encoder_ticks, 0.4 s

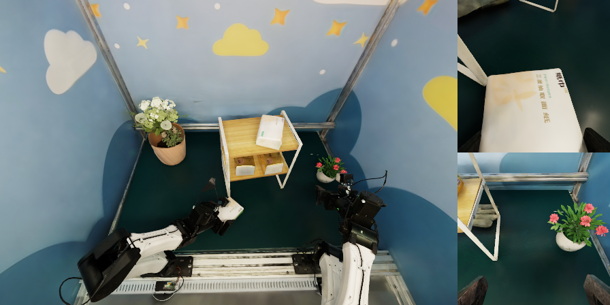R joints -28 28 30 -30 -26 -12, 234 -349 207, 90 -1 -43, -2 -100 0, 92. L joints -46 67 12 20 4 -1, 195 71 52, 49 -66 -56, -78 -63 6, 91. Camera -118 75 875, 63 -3 -78, -2 -100 2
1726,2366,2393,1703,1747,1917,92,1523,2807,2186,2277,2097,2041,91

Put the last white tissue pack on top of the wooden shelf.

1726,2366,2393,1703,1747,1917,91,1512,2854,2168,2333,2055,2060,92
